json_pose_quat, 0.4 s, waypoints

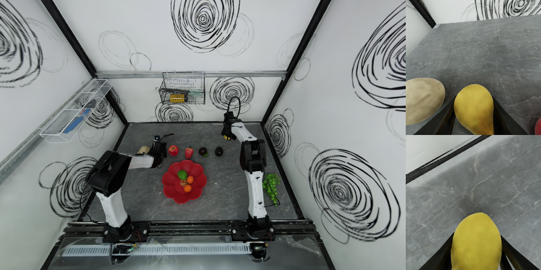R 572 -264 49, 43 -13 -89, -43 -90 -8, 63. L 459 241 26, 73 30 -61, 25 -95 -18, 50. Camera -57 -60 799, 64 -1 -77, -1 -100 0
{"right": {"position": [0.572, -0.264, 0.049], "rotation": [0.013, 0.946, -0.226, 0.233], "gripper": 0.063}, "left": {"position": [0.459, 0.241, 0.026], "rotation": [0.135, -0.894, -0.075, -0.420], "gripper": 0.050}}

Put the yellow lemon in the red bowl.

{"right": {"position": [0.561, -0.262, 0.132], "rotation": [0.008, 0.942, -0.227, 0.247], "gripper": 0.022}, "left": {"position": [0.446, 0.240, 0.042], "rotation": [0.147, -0.896, -0.083, -0.410], "gripper": 0.066}}
